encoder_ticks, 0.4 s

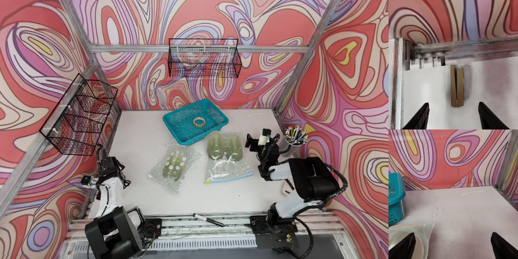R joints 4 92 22 61 6 3, 406 -302 127, 99 -5 -16, -6 -100 -4, 90. L joints 28 60 28 -38 -32 -50, 142 475 61, 3 60 -80, 100 -8 -3, 59. Camera -141 67 862, 63 -2 -77, -3 -100 1
2092,3100,2294,2744,2114,2081,90,2368,2731,2372,1619,1686,1478,59

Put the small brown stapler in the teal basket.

2092,3100,2294,2744,2114,2081,90,2427,2834,2298,1869,1707,1577,60
